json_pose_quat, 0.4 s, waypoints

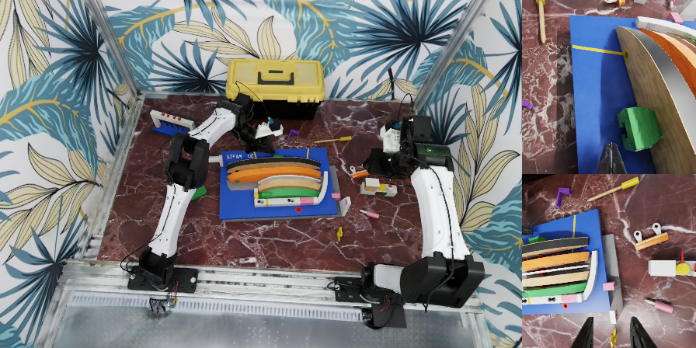R 295 -278 226, 44 23 -87, -3 -96 -27, 29. L 442 0 59, -17 -76 -62, -98 8 17, 0. Camera -179 10 979, 50 2 -87, 5 -100 1
{"right": {"position": [0.295, -0.278, 0.226], "rotation": [0.130, -0.965, 0.046, -0.222], "gripper": 0.029}, "left": {"position": [0.442, 0.000, 0.059], "rotation": [0.368, 0.637, -0.636, 0.231], "gripper": 0.000}}

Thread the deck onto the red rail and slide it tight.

{"right": {"rotation": [0.129, -0.965, 0.046, -0.222], "gripper": 0.028}, "left": {"position": [0.439, -0.005, 0.049], "rotation": [0.360, 0.635, -0.642, 0.236]}}
